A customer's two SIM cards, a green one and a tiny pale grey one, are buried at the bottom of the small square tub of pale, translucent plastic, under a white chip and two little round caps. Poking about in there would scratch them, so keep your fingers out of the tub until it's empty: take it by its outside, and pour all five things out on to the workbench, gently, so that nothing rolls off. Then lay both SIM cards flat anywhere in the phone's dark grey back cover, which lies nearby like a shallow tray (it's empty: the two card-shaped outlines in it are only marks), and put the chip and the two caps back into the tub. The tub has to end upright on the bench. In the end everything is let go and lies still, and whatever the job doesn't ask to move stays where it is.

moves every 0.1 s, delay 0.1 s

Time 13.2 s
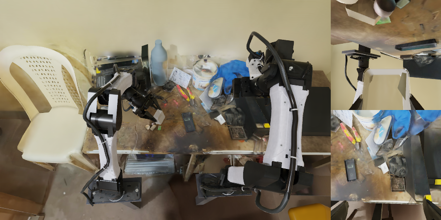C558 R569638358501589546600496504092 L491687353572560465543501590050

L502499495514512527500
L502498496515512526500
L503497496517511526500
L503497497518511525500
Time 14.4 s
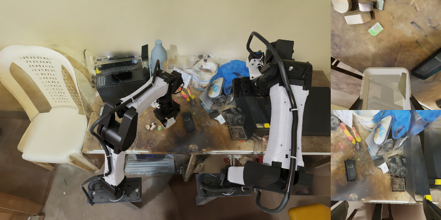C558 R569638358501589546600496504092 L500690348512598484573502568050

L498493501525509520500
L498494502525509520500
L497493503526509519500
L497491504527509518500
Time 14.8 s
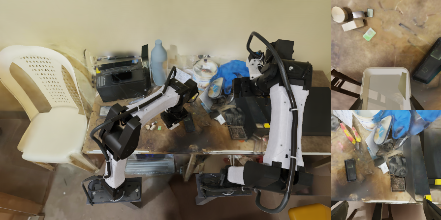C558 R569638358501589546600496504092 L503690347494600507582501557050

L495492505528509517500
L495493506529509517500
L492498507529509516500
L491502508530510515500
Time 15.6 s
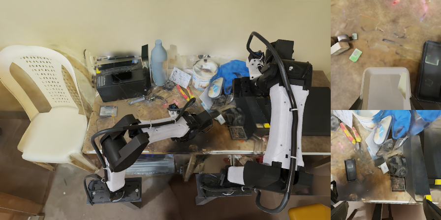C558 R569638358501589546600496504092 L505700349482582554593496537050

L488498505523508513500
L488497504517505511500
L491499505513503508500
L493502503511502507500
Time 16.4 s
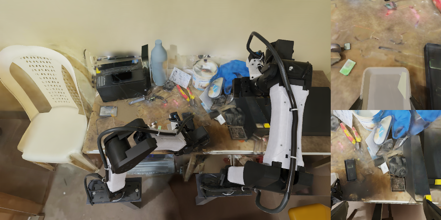C558 R569638358501589546600496504092 L504706352482569570595495530050

L494505499506502507500
L494505499507502507500
L494503499506501507500
L493501498505501506500
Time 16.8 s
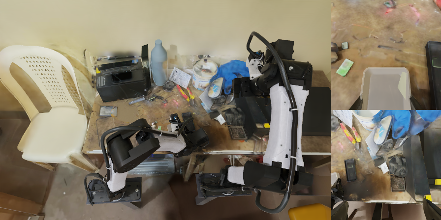C558 R569638358501589546600496504092 L504708352482567572596496528050

L494501498504501505500
L494501498504501505500
L494501498503501505500
L494501498503501505500
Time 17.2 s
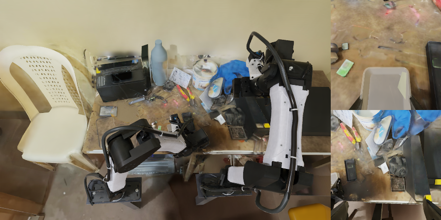C558 R569638358501589546600496504092 L504708352481567572596496528050

L494501498503501505500
L494501498503501505500
L494501498503501505500
L494501498503501505500
L495501498503500504500
L496500499502500503500
L497500499
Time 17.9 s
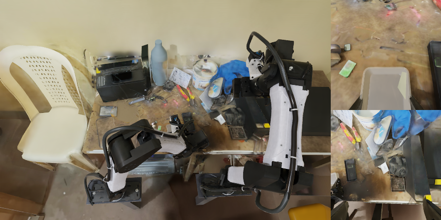C558 R569638358501589546600496504092 L503708352480564574596498528050

L497500499
L498500499
hold
hold
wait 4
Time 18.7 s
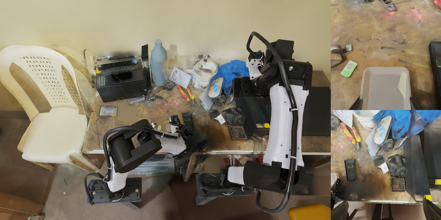C558 R569638358501589546600496504092 L502708352479564574596499528050

hold
L499500500501500500529
L499500500501500500529
L501499501501500500515
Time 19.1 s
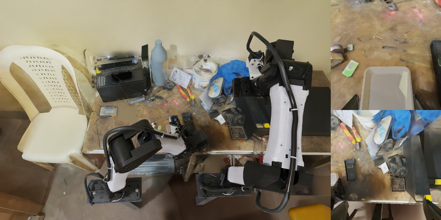C558 R569638358501589546600496504092 L502708351479564574596500528070

L503497502
L503497502
L503496503
L505483505
L508470508
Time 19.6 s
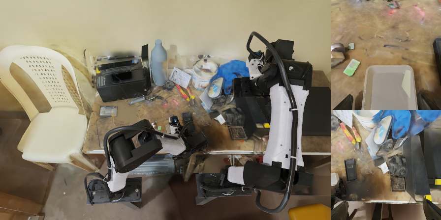C558 R569638358501589546600496504092 L501709351478564574596501527078

L508451509497494495500
L510433510494488490500
L508438511493483483500
L502453512493480478500
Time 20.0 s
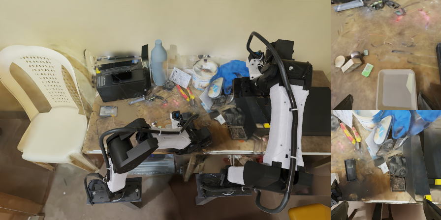C558 R569638358501589546600496504092 L500695351468569565594512533078

L492474509490479479495
L487483506489479479495
L486487506489480479494
L485488505489480479500
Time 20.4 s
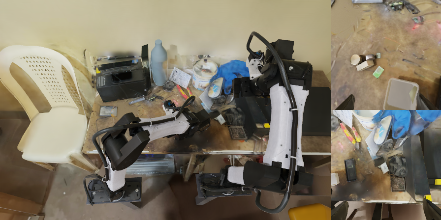C558 R569638358501589546600496504092 L493693352464580548585508551072

L486487505489481478500
L486486505490481478500
L486486505491481477495
L487486505491481477495
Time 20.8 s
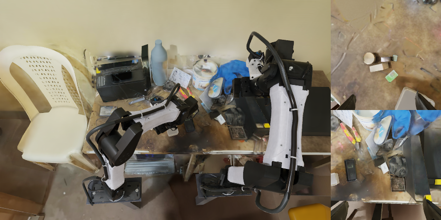C558 R569638358501589546600496504092 L485694352465589530576507565069

L487486505492481477494
L488485506492482477500
L488485506493482477495
L488484506495482476500
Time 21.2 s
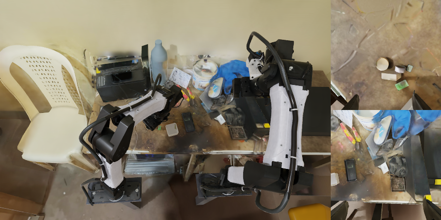C558 R569638358501589546600496504092 L476696352476597509559507580061

L489487506496482476495
L489490506497481477500
L494500504498483481500
L499506502500485485500
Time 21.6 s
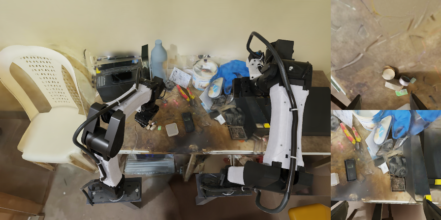C558 R569638358501589546600496504092 L471697353490599500545505589056

L503507501501488489500
L504502501501490491500
L503501502502491493500
L504502503502492494500
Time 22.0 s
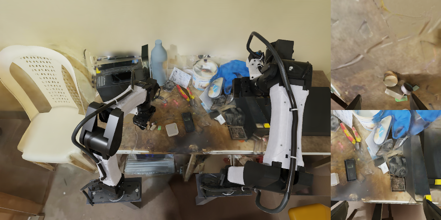C558 R569638358501589546600496504092 L470702352497600497536503593056

L503503503502492495500
L503503504502493495500
L502504503502493496500
L502504503501493496500
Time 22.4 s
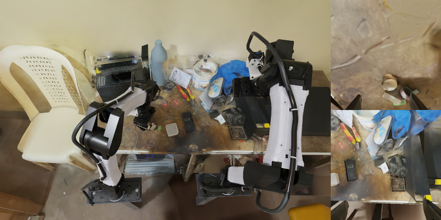C558 R569638358501589546600496504092 L471704352498600499532502595056

L502503503501494496500
L502501503501495496500
L502500502500496496500
L502499503500496496500
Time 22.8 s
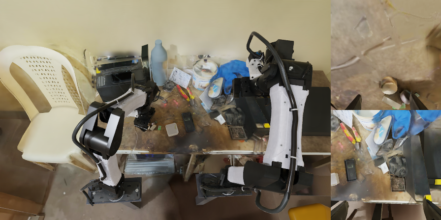C558 R569638358501589546600496504092 L471705352498600499530502595056

L502499503501496496500
L502498503501497496500
L502498503501497496500
L502497504501497496500
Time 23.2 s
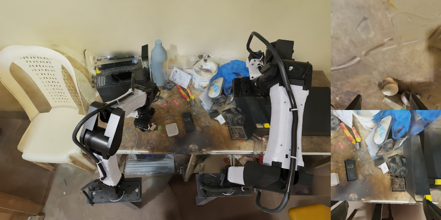C558 R569638358501589546600496504092 L471706352498600499529502596056

L502497504501497496500
L502497504501497496500
L502497504501497496500
L502497504501497496500
L502497504501497496500
L502497503501498497500
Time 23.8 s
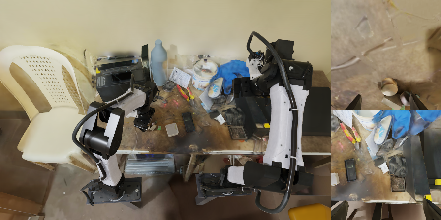C558 R569638358501589546600496504092 L471706352500600499528501596056

L502497502
L502497502
L502497502
L501497502
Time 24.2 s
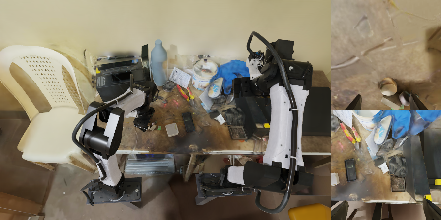C558 R569638358501589546600496504092 L471706352501600499527501596056

L501497502
L501497502
L501497502
L501497502
L501497502
L501497502
L501497502
L500497502
L501500502500494500500
L502503501499488501500
L502505501499485501500
L503508500498485501500
L503510500497490501500
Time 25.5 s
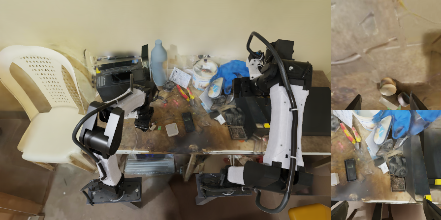C558 R569638358501589546600496504092 L471706352501600498515501599056

L503511500497494501500
L503511501497498501500
L503511501
L503508501
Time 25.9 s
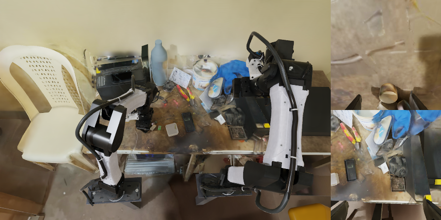C558 R569638358501589546600496504092 L472709352500600496509504599056

L502504500
L502503499
L502503499
L502503499
L502503499
L502503499
L502503499
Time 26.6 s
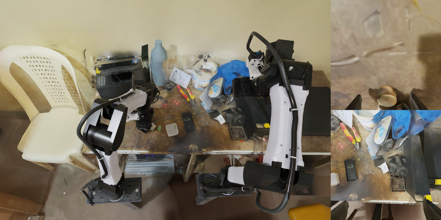C558 R569638358501589546600496504092 L472710352500600496509504599056

L502502500
hold
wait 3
L501500501500500500495
L501499501500500500495
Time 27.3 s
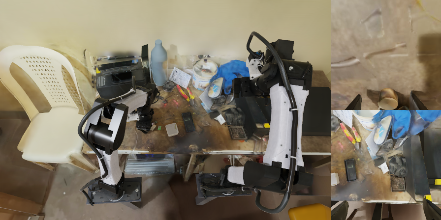C558 R569638358501589546600496504092 L472711351499600495509506599054

L501499501500500500494
L501498501500500500494
L501498501500500500494
L501498502501500500494
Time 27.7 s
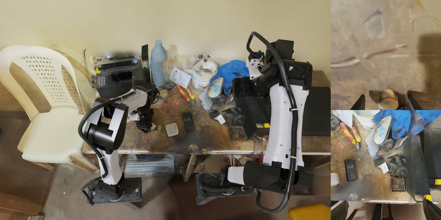C558 R570638358501589546600496504092 L472711351499600494509506599045

L501498502501500500494
L501499501501501500494
L501498501500501500494
L501498501500501500494
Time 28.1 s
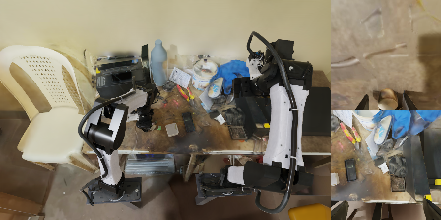C558 R570638358501589546600496504092 L472711352499600494509506599036

L501498501500500500494
L501499502501500500494
L501498502501500500494
L501498501500501500494
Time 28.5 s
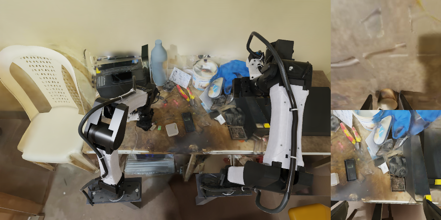C558 R570638358501589546600496504092 L472711352499600494509506599028

L501498501500501500494
L501498501501501500494
L501499501501500500494
L501499500500500500495
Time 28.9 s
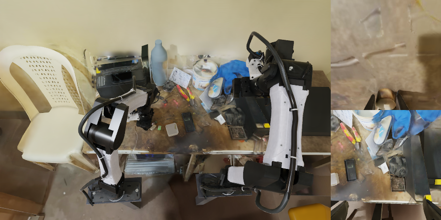C558 R570638358501589546600496504092 L472711352499600495509505599023

L501499500500501500495
L502485503500501500507
L503473507
L505455508502508499500
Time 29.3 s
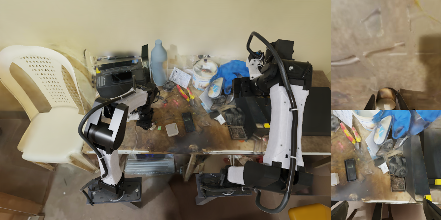C558 R570638358501589546600496504092 L472708352499600494508506599023

L506445506503516499500
L513452503504523498500
L520460504506527496500
L525473500505529497500
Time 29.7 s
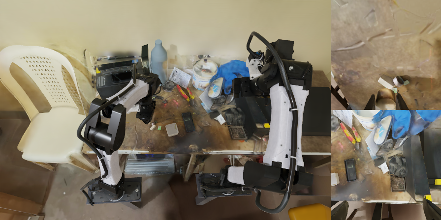C558 R570638358501589546600496504092 L475695354499600493525507597023

L527481498504529497500
L528486497503529498500
L528490497502529498500
L528493497502529499500
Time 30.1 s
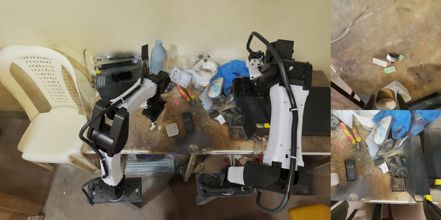C558 R570638358501589546600496504092 L485691354500600497551502586023

L528497496501529499500
L527498496500529500500
L527498497500528500500
L526501497501529500500
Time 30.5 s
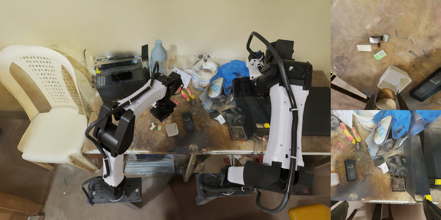C558 R570638358501589546600496504092 L493691354501600498570501571023

L524504497501529500500
L518512498501526500500
L512516500501522500500
L506517499500519500500
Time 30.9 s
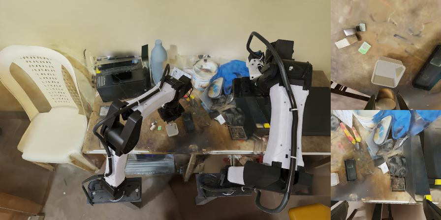C558 R570638358501589546600496504092 L501694353502600499586499551023

L500515495498514501500
L498515495498511502500
L498514495498509502500
L497515495498508502500
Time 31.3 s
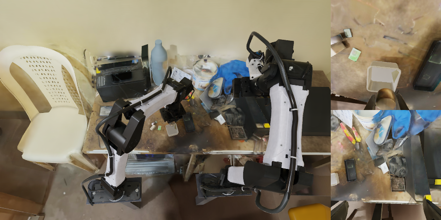C558 R570638358501589546600496504092 L502698354502600499592498539023

L497515495498507502500
L497514495499507501500
L497513495499507501500
L497512494498507502500
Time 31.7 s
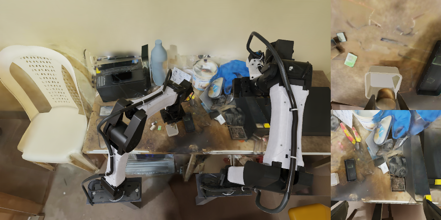C558 R570638358501589546600496504092 L502701355502600499594498535023

L497508495498505502500
L498507495499504502500
L498505496499503501500
L498505495499503501500
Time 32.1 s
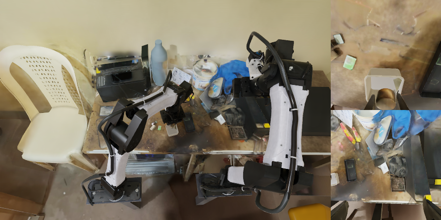C558 R570638358501589546600496504092 L502702354502600499594499533023

L497504495499503501500
L497504496499503501500
L497503496
L498503496
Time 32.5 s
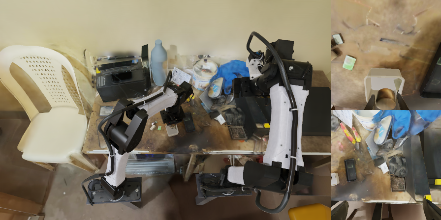C558 R570638358501589546600496504092 L502702354502600499595499532023

L498503496
L498503496
L497503496
L498503496
L498503496
L497503496
L497503496
L497503496
L497503496
L497503496
L498501497
L500500499
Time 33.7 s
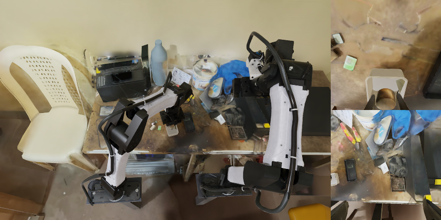C558 R570638358501589546600496504092 L501703353501600497595500531023

hold
hold
L499501500499501501500
L498504500
L498505500
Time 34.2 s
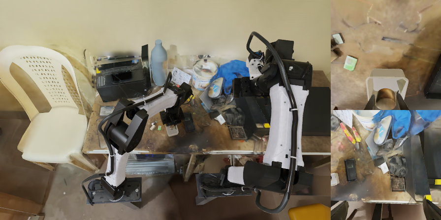C558 R570638358501589546600496504092 L501703353501600497595500530023

L498508500498501502500
L498511499497500502500
L498511500497500502500
L498508503
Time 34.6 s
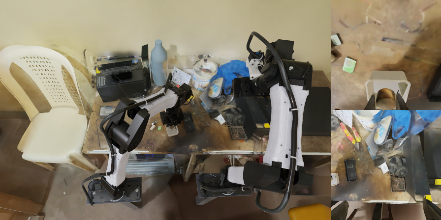C558 R570638358501589546600496504092 L501706353499600496596502529023

L498507506
L499505506
L500506507
L500506507
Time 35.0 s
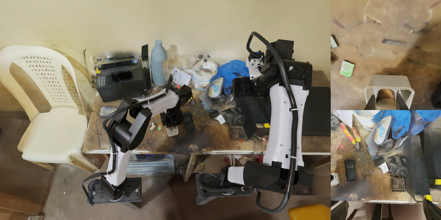C558 R570638358501589546600496504092 L501708353498600494596503528023

L499506507
L498504505
L498503504
L498502504
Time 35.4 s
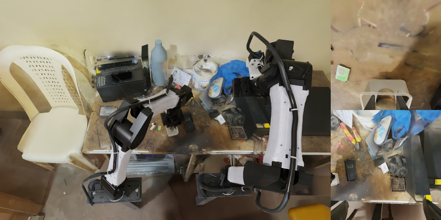C558 R570638358501589546600496504092 L502709354499600495596503528023

L497502504
L497502504
L497502504
L497502504
L497502504
L498502504
L499500503
L500499502
L501498502
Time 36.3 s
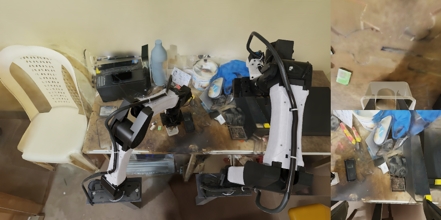C558 R570638358501589546600496504092 L501710354498600494596503529023

L501498502
L501498502
L501498502
L501498502
L501498502
L501498502
L501498502
L501498502
L501498502
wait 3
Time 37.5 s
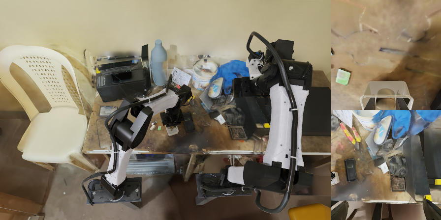C558 R570638358501589546600496504092 L501709355499600495596503529023

hold
L500500500500500500514
L499500500500500500505
hold
hold
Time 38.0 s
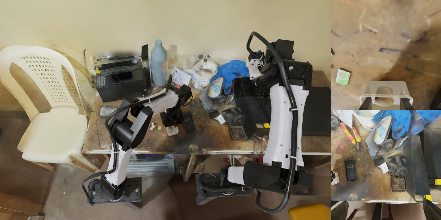C558 R570638358501589546600496504092 L501709355499600495596503529029

hold
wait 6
L502487502
L504474505
L503458506501507499500
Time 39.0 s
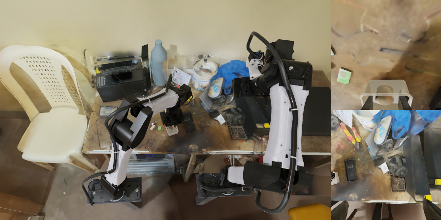C558 R570638358501589546600496504092 L501706355498600494596503529029

L499451504501514499500
L490460501501520498500
L485468501503523497500
L478477498503525497500
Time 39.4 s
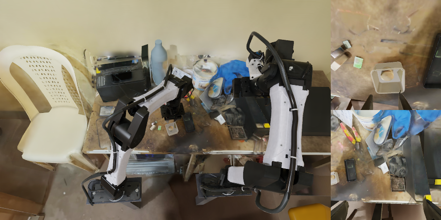C558 R570638358501589546600496504092 L500696357498600494599503514029

L473484494502527498500
L470491491501528498500
L470495491501528499500
L471495492501529498504
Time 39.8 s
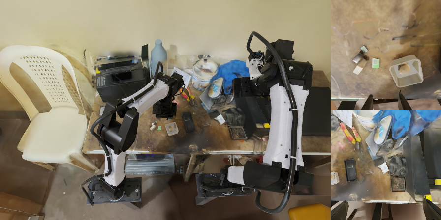C558 R570638358501589546600496504092 L490694356498600494599501490029

L472495492502529498500
L474499493502529498500
L475503493502529499500
L482510494502526499500
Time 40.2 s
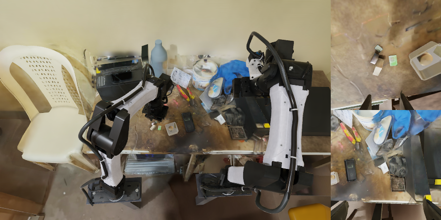C558 R570638358501589546600496504092 L482695356499600495594499465032

L488513494501521500500
L493513494501517500500
L495507495501512500500
L496506496501508500500
